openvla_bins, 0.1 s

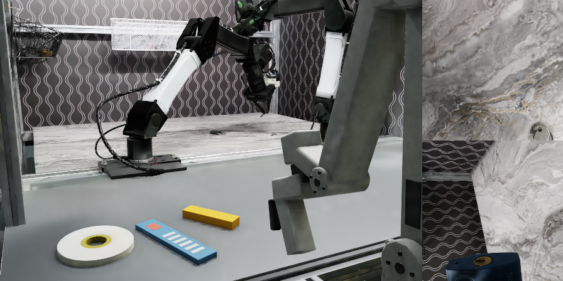R 9 -330 1412, -82 44 36, 52 84 16, 39. L 196 -114 1421, 34 77 55, 72 16 -67, 18. Camera 271, 0 -98 -21

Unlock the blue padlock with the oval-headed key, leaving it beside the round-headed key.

128 128 130 123 133 131 0 127 134 129 126 126 129 0
